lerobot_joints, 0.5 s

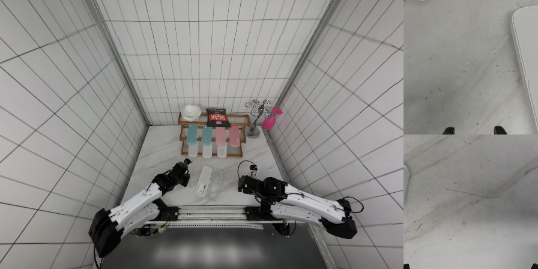R joints 66 47 45 -74 24 70, 122 -203 146, 47 1 -88, -11 -99 -7, 92. L joints -41 51 32 -37 -8 -11, 198 164 109, 52 -26 -82, -45 -89 -1, 30. Camera -127 61 889, 65 0 -76, 0 -100 0
{"right_j1.pos": 66.0, "right_j2.pos": 47.4, "right_j3.pos": 45.0, "right_j4.pos": -74.0, "right_j5.pos": 24.1, "right_j6.pos": 70.0, "right_grip.pos": 99, "left_j1.pos": -41.0, "left_j2.pos": 50.6, "left_j3.pos": 31.9, "left_j4.pos": -36.9, "left_j5.pos": -8.0, "left_j6.pos": -11.3, "left_grip.pos": 32}

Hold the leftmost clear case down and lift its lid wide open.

{"right_j1.pos": 66.1, "right_j2.pos": 47.7, "right_j3.pos": 45.1, "right_j4.pos": -73.8, "right_j5.pos": 26.5, "right_j6.pos": 62.7, "right_grip.pos": 100, "left_j1.pos": -40.8, "left_j2.pos": 50.0, "left_j3.pos": 34.1, "left_j4.pos": -34.6, "left_j5.pos": -8.8, "left_j6.pos": -10.7, "left_grip.pos": 33}
